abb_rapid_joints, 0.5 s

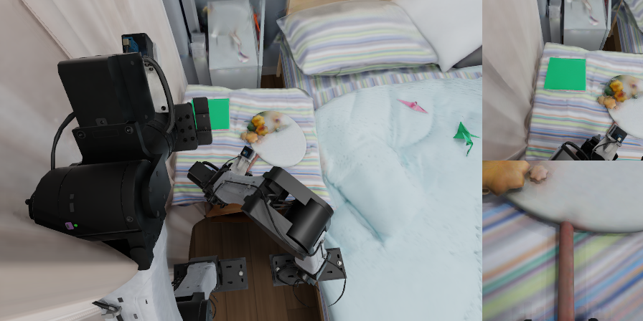R joints 47 110 55 -30 45 83, 307 11 244, 56 -43 -71, -62 -78 -1, 35. L joints 0 75 121 -86 1 0, 268 139 667, 76 0 -65, 0 -100 0, 95. Camera 28 37 1008, 38 -2 -92, -10 -100 -2
T_ROB_R: MoveAbsJ [46.6,109.8,55.4,-29.7,45.0,82.7], vmax, fine, tool0;
T_ROB_R: g_MoveTo 35.5;
T_ROB_L: MoveAbsJ [0.3,75.4,120.6,-85.7,0.5,0.0], vmax, fine, tool0;
T_ROB_L: g_MoveTo 94.6;

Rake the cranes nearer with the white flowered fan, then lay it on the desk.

T_ROB_R: MoveAbsJ [45.6,110.4,54.5,-27.5,44.4,80.9], vmax, fine, tool0;
T_ROB_R: g_MoveTo 34.2;
